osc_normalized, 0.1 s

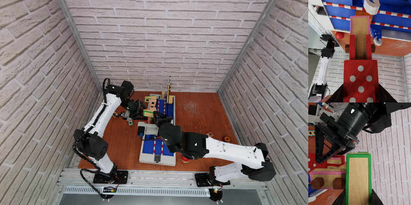R 209 48 387, 88 42 -22, 29 -11 95, 31. L 276 102 282, -8 -70 -71, 99 1 -13, 46. Camera -118 50 890, 63 1 -78, 2 -100 1

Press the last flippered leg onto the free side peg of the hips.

[-0.003, 0.002, -0.002, -0.003, 0.001, 0.005, 1.00, -0.001, 0.002, 0.001, 0.000, 0.000, 0.000, 1.00]
